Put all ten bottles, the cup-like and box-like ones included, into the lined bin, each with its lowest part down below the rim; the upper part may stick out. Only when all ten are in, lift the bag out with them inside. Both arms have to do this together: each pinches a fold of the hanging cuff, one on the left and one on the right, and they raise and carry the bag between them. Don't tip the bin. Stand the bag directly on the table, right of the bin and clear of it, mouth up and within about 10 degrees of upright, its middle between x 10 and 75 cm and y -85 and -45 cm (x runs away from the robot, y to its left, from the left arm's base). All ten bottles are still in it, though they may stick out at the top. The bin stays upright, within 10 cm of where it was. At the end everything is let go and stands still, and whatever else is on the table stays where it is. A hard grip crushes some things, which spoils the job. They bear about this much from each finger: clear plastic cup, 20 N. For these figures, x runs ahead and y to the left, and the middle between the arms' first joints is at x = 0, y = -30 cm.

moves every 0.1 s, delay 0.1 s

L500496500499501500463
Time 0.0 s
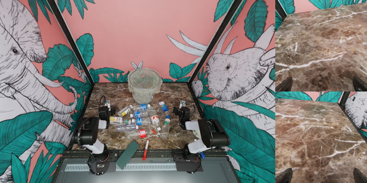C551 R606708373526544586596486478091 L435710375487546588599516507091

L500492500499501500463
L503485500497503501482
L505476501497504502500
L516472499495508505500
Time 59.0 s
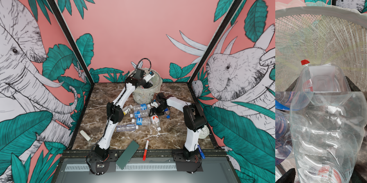C551 R540716353453587483583550525082 L532666411564559549554509417061

L502515499496501502500
L502511498497501501500
L502506498
L502503498
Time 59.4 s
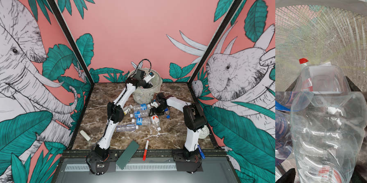C551 R539716353453587484583550525082 L533669411564561547554508416061

L501503498
L501503498
L502503497
L501503498
L502503498
L502503498
L501503498
L502503498
L502503497
L502503498
L501503498
L502503497
L502503497
L501503498
L502503498
L502503498
L502503498
L502503498
L501503498
L501503498
L501503498
L501503498
R501500500500500500495 L501503498499501501521
R502500500500500500495 L501503498499501501521
R502500500500500500490 L501503498499501501512
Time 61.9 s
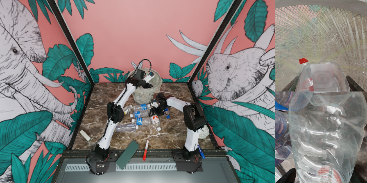C551 R540716353453587484583550525079 L533669411564561547554508416074

R501500501500500500490 L501503498
R501500501500500500490 L499497497499501500500
R501500501500500500490 L496492497
R503494501501500500490 L491480495500501498500
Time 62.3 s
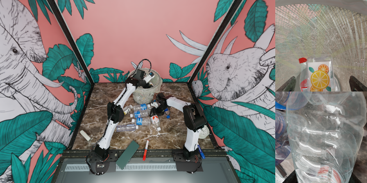C551 R540717353453587483583550524066 L532669411564561547554508416080

R504488502501500501490 L486472494501500497500
R508476501502501501490 L482465492501499496500
R511464500504502501495 L476451492503498494500
R517447496508504503495 L472438490505497493500
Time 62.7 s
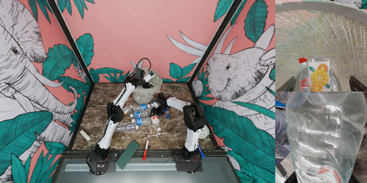C551 R540716352454587482584550523063 L531666410565561546553507416080

R521435494511506504495 L472432488507497492500
R526428490514508505505 L474436481506498494500
R528429486514510504500 L476443476505499496500
R525438488513510504500 L479457473503499499500
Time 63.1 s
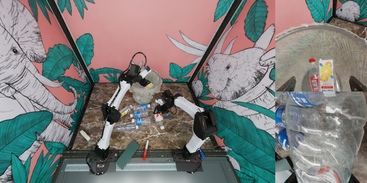C551 R548695350449586498583550524063 L524648407567553552555510417080

R520445493512510504500 L481469470501500501500
R517452496511509504500 L482476470501501503500
R512467498507507503500 L485481477501500503500
R509462504509507503500 L486485475502501505500
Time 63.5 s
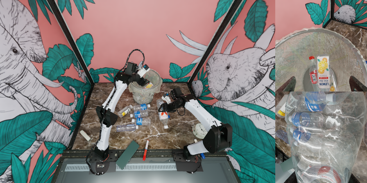C551 R553682348446584510583551522063 L521642401567553551555511417080

R507455509512507504500 L487489472502501506500
R507444513515509505500 L485491467502502508500
R506451511514507504500 L487487474503501506500
R504451513514507504500 L489487472504501506500
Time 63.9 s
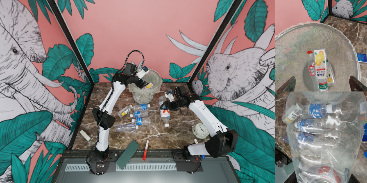C551 R555673350445581520583551521063 L518641394565557549552513416080

R503452516514507504500 L489493471503501508500
R502447520516508505500 L489498467503502509500
R502454516514507504500 L490495474503501507500
R500454520514507504500 L489496474503501508500
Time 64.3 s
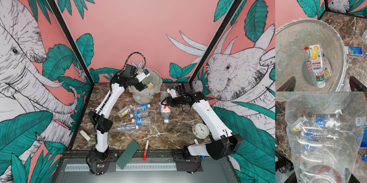C551 R555661354444577531583552521063 L517641385563562547548518414080

R498451524516507505500 L489497474503501508500
R495445530518507505500 L488502469502502510500
R496456526515506504500 L489500474502501508500
R493458528514505504500 L489500474503501508500
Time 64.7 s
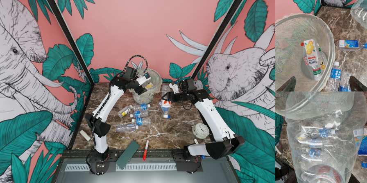C551 R554652359445573541583552520063 L516642379560565546544522413080

R492456530515506504500 L489502474503501509500
R490449535517506505500 L489506470502502510500
R492455528516505505500 L491502477502501508500
R493454529516506505500 L490505477502500508500
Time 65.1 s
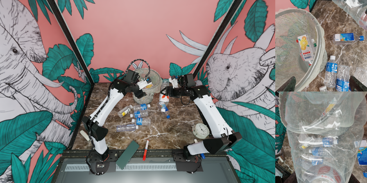C551 R552644367445568548583552521063 L515644371556569545539525411080

R491453531517506505500 L490508477502500509500
R489446536519506505500 L491512472501501511500
R492453529517505505500 L492505479502501509500
R492453529517506505500 L492507481502500509500
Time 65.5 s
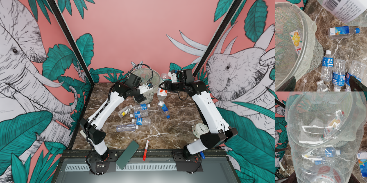C551 R548636375446563556583552522063 L516648364552574543533528410080

R491451531518506505500 L492512481502500510500
R488445537520506506500 L493517477501501511500
R491451530518505505500 L493511482501500509500
R492452530518506505500 L492511484502500509500
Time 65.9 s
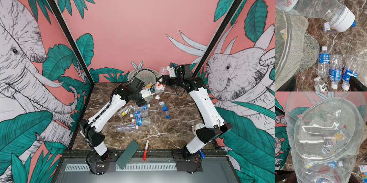C551 R545629383447557563582552523063 L517653359547578541528531409080

R490451531519506505500 L493513484502500510500
R488446537522507506500 L495518481501501511500
R492454529519506505500 L494512486501500509500
R492456531519506504500 L493516485501500510500
